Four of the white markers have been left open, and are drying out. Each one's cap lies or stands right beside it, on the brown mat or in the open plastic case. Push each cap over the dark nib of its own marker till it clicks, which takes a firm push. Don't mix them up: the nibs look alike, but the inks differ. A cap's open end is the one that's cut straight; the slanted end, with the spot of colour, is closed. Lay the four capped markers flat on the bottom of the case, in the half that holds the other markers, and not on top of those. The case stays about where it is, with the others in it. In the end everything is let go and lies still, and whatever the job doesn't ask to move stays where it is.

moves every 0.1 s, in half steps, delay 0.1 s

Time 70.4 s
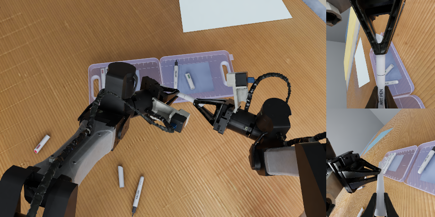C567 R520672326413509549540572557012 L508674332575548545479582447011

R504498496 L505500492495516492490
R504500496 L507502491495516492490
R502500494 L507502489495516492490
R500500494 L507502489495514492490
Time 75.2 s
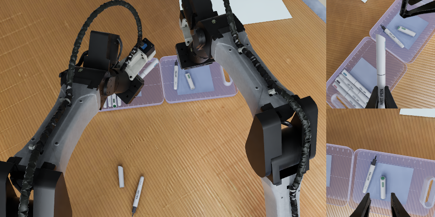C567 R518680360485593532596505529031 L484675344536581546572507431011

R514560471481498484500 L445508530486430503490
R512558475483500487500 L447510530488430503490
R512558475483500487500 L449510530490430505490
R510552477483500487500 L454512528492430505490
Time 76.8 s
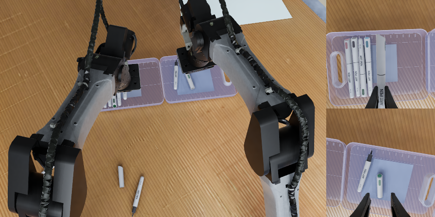C567 R519683359489595529596502529031 L473685348500592540600496509011

R508544477485500491500 L481512517509488511490
R508544477483500491500 L481508517509488511490
R508542479485500491500 L480506519509488511490
R508536479487500491500 L480504519509490513490
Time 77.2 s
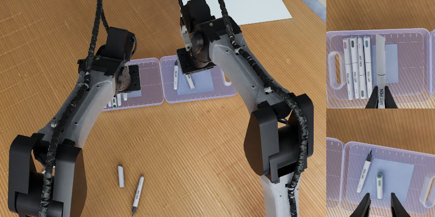C567 R520685359490595528596502529031 L473686348500592540599496509011

R506528480489500491500 L481504517507490513490
R506528480489500491500 L481506517507490513490
R506528480489500491500 L481504517507490511490
R506528480489500493500 L481502517507490511490
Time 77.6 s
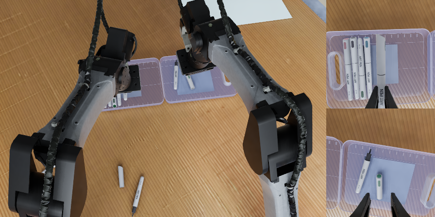C567 R520686358490596527596501529031 L473686348500592540599496509011

R506528480489500493500 L483500517509490511490
R506528480489500493500 L483500517509490511490
R506528480489500493500 L481500517509490511490
R506528480489500493500 L481500517509490511490
R506526480489500493500 L481502515507490511490
R505522484491500493500 L481502515507490513490
R505514488492500495500 L481502515507490513490
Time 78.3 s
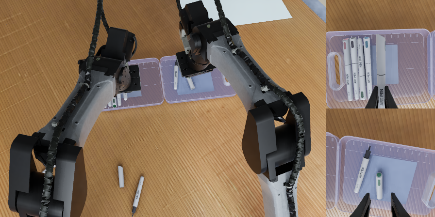C567 R520688357492597525596501529031 L473686348500592540599496509011

R504504494 L481502515507490511490
R502502496 L481502515507490511490
L483502515507490511490
L483502515507490511490
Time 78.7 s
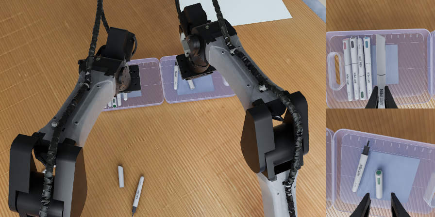C567 R520689356493597522596500529031 L473686348500592540599496509011

L481502515507490511490
L481502515507490511490
R500496502 L481502515507490511490
R500496504 L481502515507490511490
R500494504 L483500515507490511490
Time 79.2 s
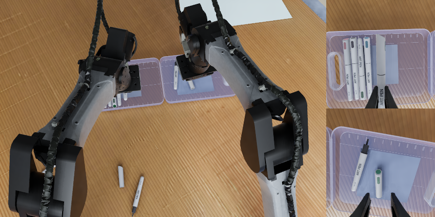C567 R521690355494598521596500529032 L473686348500592540599496509011

R500492504 L483502515507490511490
R498492504 L487502511505492508490
R498492504 L489500509505494508490
R500492504 L491500507506496506490
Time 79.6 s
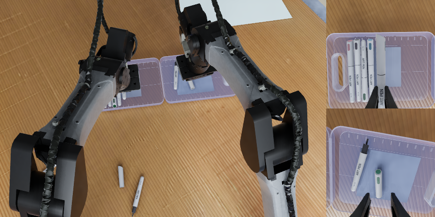C567 R521690355494598521596500529032 L472686349497591541599498512011

R500494504 L491498507506496506490
R498492504 L494500506504496506490
R498494504 L494498506504496506490
R498492504 L494498506504496506490
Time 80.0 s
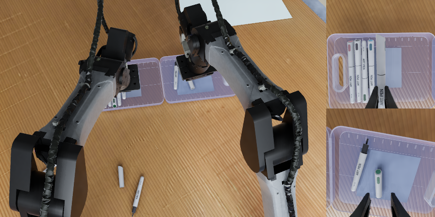C567 R521690355494598521596500529032 L472687349497591542599498512011

R498492504 L494498506504496506490
R498492506 L494498506504496506490
R498492504 L494498506504496504490
R498492506 L496500506
R498494504 L498500504
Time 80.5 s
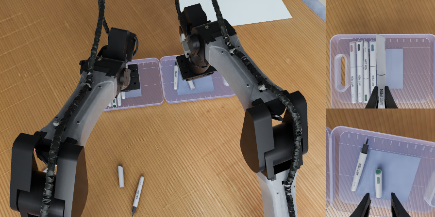C567 R521690355494598521596500529032 L471686350494590543599500513011

R498494504
R498494504
R498494504
R498504504 L506514502
R496514502504498500500 L514526501
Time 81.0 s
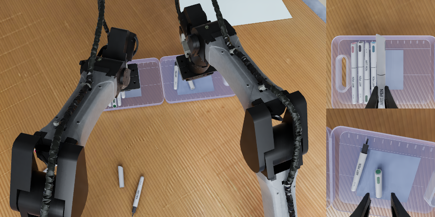C567 R521690355494598521596500529032 L471686350494590543599500514011

R494526502 L518536501
R494532498 L518540499
R496526502504498502500 L514532501
R495520508 L506526502
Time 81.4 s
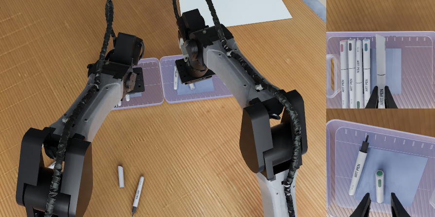C567 R520693354494598521595499530032 L474691350494590543599501513011

R497516508 L502520504
R497516510 L498518504
R498516504 L498514502
R500518504 L498512502
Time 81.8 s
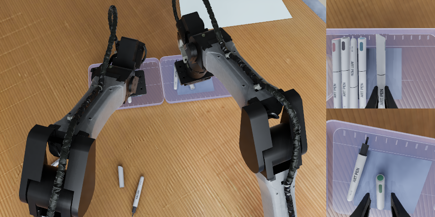C567 R520695355494597522595499530032 L475695350494590543599500513011

R500520502 L498514502
R500522500 L498514500
R500522500 L498516498
R500518500 L498510500
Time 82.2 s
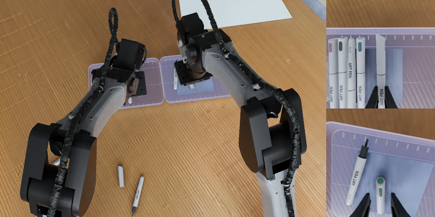C567 R519697356493597523595499530032 L475696350494590543599500514011

R500514500 L498506500
R500512498 L498504500
R500510498
R502510498 L498502498
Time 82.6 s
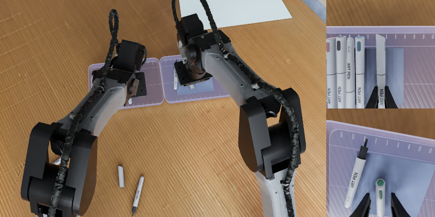C567 R519698356493597523595499530032 L475697350494590543599500514011

R502510498 L496504498
R502510498 L498502498
R502510498
R502508498
R502508498
R500506498
R500504500
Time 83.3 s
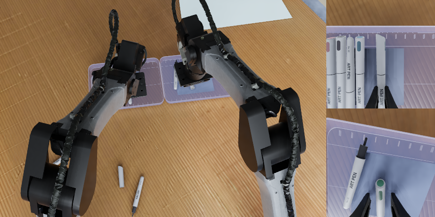C567 R519698356493597523595499530032 L475697350494590543599500514011

R500504500
R500504500
R500506500
R500504500
R500506500
R502506498
R500506498
R500506498
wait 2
R500502500498498500468 L498500500500500500514
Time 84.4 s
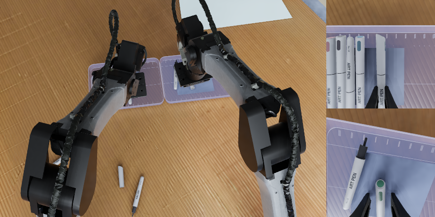C567 R519698356493597523595499530032 L475697350494590543599500514011

R500502500498498500468 L498500500500500500507
R500502500498498500488 L498500500500500500505
R500502500498500500489
R500502500498500500489
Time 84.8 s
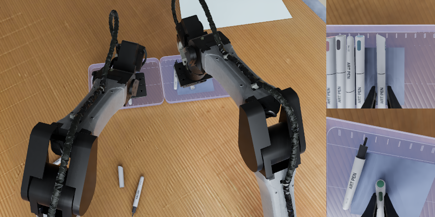C567 R519698356493597523595499531012 L475698350494590543599500514018

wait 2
L500478502
L500458500
R500480500 L512430501506504500513
R502460500 L523400508512508501513
R512436501502504502490 L543392511518510501508
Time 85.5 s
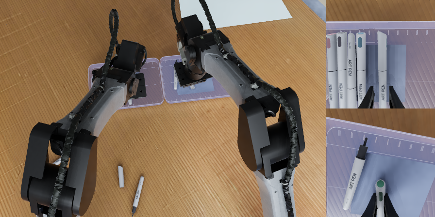C567 R519698356494597522595499531012 L475697349493591541599502514027

R520420500506506504490 L563392511524512500500
R545424494509516509490 L575408510524512500500
R563418493517524515490 L578426508520510500500
R577416488524534520490 L577436516520508500500
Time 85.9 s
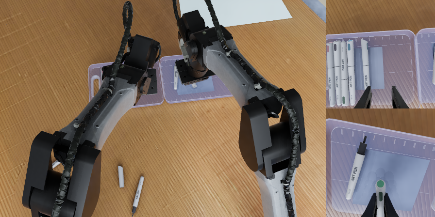C567 R522694354494598520596500529012 L484688349495588547600502507031

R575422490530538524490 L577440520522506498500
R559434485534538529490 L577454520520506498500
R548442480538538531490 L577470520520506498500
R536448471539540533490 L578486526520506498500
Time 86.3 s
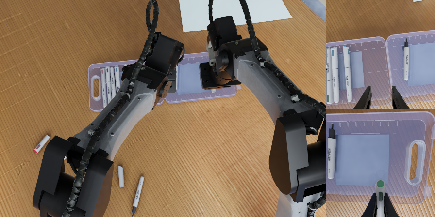C567 R535689347492596528599505511012 L496682350498584554600502501031

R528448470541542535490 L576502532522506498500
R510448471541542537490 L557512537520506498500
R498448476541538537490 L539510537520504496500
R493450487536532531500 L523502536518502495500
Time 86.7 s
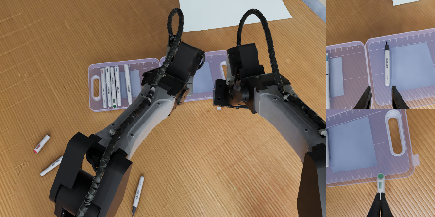C567 R540689337488592538599515495003 L506685351500581559600502497031

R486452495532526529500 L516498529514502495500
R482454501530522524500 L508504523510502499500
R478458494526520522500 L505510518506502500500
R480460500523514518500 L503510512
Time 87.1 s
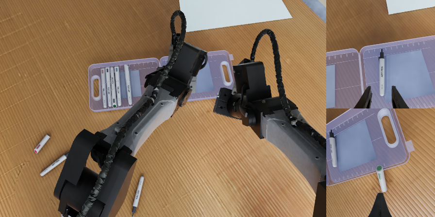C567 R540687332484585549595528483000 L509686355502577564600500497031

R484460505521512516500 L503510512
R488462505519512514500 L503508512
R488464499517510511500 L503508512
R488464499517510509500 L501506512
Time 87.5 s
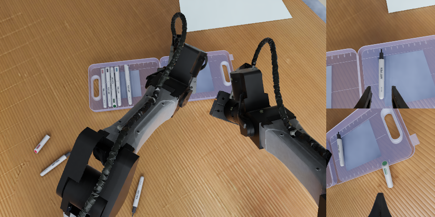C567 R537686330482583553592534479000 L509688356502577564600500497031

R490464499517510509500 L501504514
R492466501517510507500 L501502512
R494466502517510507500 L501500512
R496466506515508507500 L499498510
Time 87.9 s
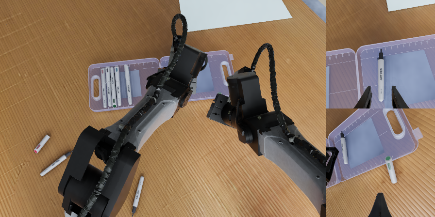C567 R536686329481582555590536478000 L510689356502577564600500497031

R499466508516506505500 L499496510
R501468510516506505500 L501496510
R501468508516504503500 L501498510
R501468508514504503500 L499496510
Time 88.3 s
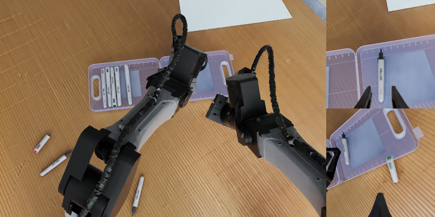C567 R535686328481581556590538477000 L510689356502577564600500497031

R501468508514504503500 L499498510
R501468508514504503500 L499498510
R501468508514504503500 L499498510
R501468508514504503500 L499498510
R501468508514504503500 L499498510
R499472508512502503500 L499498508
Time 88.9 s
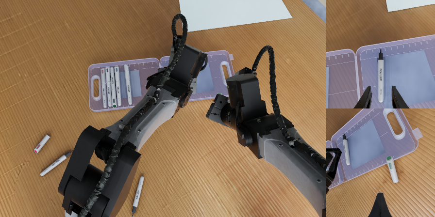C567 R535684329481580557589538477000 L510689356502577564600500496031

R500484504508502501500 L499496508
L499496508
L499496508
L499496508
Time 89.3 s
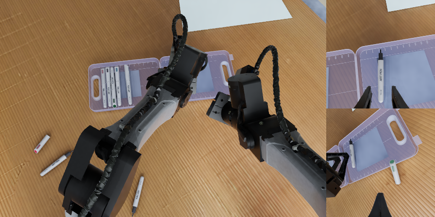C567 R535682330481577561589540477000 L510689356502577564600500496031

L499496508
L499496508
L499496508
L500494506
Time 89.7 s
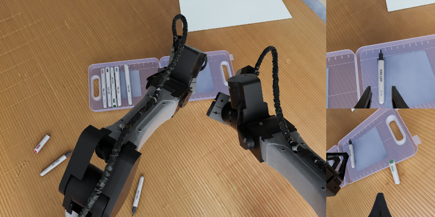C567 R535682329481577561589540477000 L510690356502576564600501496031

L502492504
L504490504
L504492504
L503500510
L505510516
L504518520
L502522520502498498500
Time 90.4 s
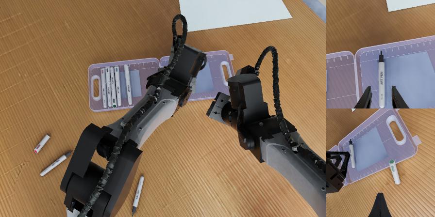C567 R535682329481577561589540477000 L510691358502576565600501496031

L503516518
L505508518
L507502517
L507502517
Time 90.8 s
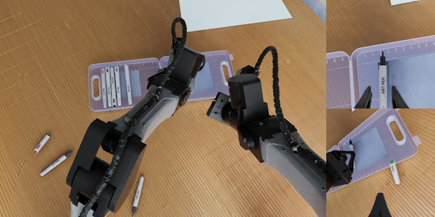C567 R535682329481577561589540477000 L509696360501577564600502497031

L505504514
L505504512
L505502510
L505500510
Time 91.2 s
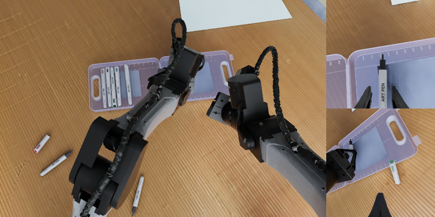C567 R535682329481577561589540477000 L509698361501576565600501497031

L506498506
L504498504
L504498502
L504498502
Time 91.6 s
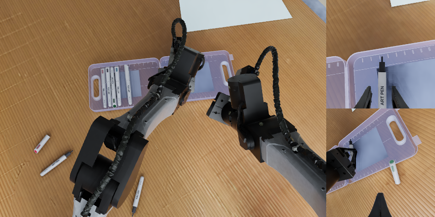C567 R535682329481577561589540477000 L510698362501576565600501497031

L504498502
L504498502
L504498502
L504498502
L504498502
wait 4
L502500500498500500468
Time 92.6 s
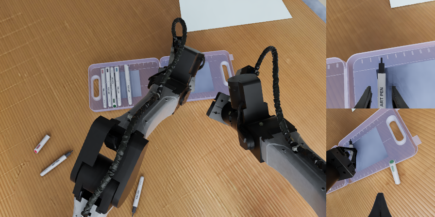C567 R535682329481577561589540477000 L510698362501576566600501497031

L500500500498500500468
L500500498498500500488
L498504494498500500489
L498504494498500500489
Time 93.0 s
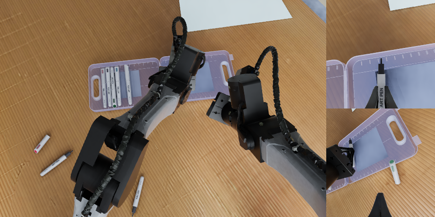C567 R535682329481577561589540477000 L510697363502575566600501497011

L498504494498500500489
R502502504494496494500 L498504494
R506502506487494487500 L498504494
R511502513478488476500 L498484494
R515502519472484468500 L498464494
R521512516465480461530 L498436494492504499490
R528522504461480459530 L498406494490508499490
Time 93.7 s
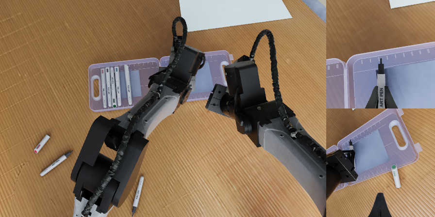C567 R535679333485582555593531480005 L510698362501576565600501497011

R528528496457478458520 L489394483482518495490
R531530488455476458500 L479400464474526494490
R527532486459478463500 L464418443469530491490
R524534482462480469500 L461432431469532489490
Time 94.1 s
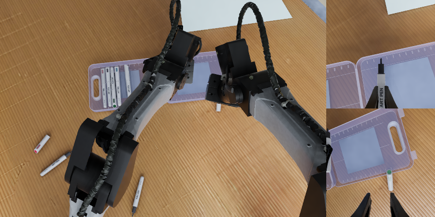C567 R537680337495591542598512486030 L508688362506582557600499490011

R520538480472486478500 L462448421473532488490
R515540483479492484500 L467462415475532486490
R513536489487494489500 L467474413477530484490
R509534493489496491500 L468476417479528482490
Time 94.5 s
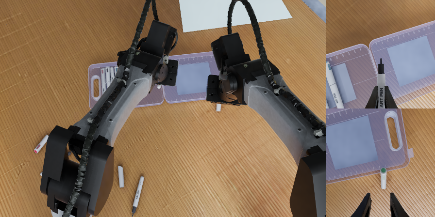C567 R538683336500595532600503491030 L499683353516589544598492480011

R508532495491496493500 L468474421483526481490
R506534494490498495500 L470470423486526479490
R506530494490498495500 L472468426488524477490
R506528494490498495500 L477466432490524477490
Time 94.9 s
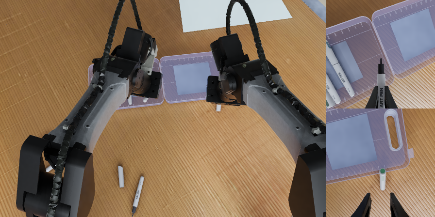C567 R539684336501595532600502492030 L491684342526591532595482473011

R507526493490498495500 L487468443494520479490
R506526494492498495500 L494470449496518480490
R506524494492498495500 L498472454495516482490
R507524493492498495500 L497470458497516484490
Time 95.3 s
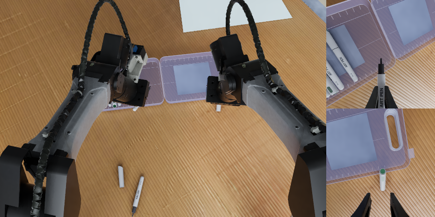C567 R539684336501595532600502492030 L486683335535590525591473468011

R507524493490498495500 L501470468499512486490
R507524493490498495500 L503470468499510488490
R507524493490498495500 L502470470499510488490
R507524493490498495500 L500472470499510488490
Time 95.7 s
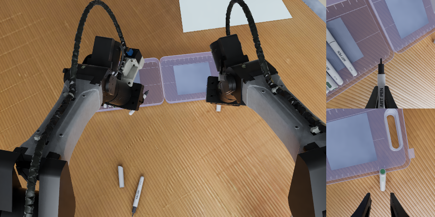C567 R539684336501595532600502492030 L485683333540589523589469466011

R507524493490498495500 L498470472499508488490
R506520494492498495500 L500470470499508488490
R506510494 L502470470499508490490
R504500496 L504470472501508490490
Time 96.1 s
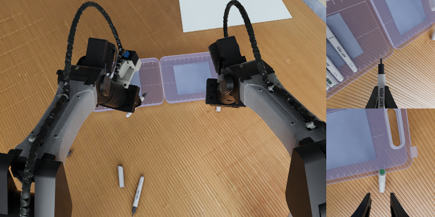C567 R539687335502596529600500493030 L483682331543588521587466465011

R504498498 L506472476501506492490
R504498498 L508474479501506492490
R504498498 L507474483501506492490
R504498498 L507474483501504492490
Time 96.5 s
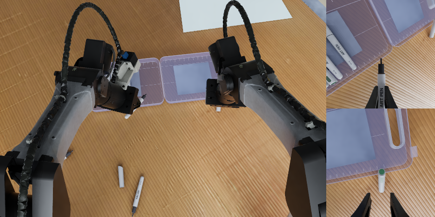C567 R539688335503596528600500493030 L483682330545587520586464464011

R504498498 L507474483500504494490
L507474483500504494490
L507474483500504494490
L507474483500504494490
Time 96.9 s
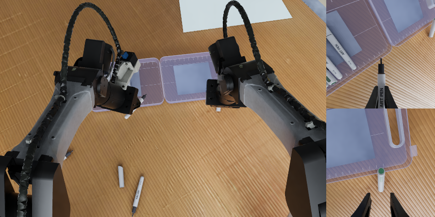C567 R539688335503596528600499493030 L483682330545587520586464463011

L507474485500504494490
L507474485500504494490
L507478487502504494490
L505482488
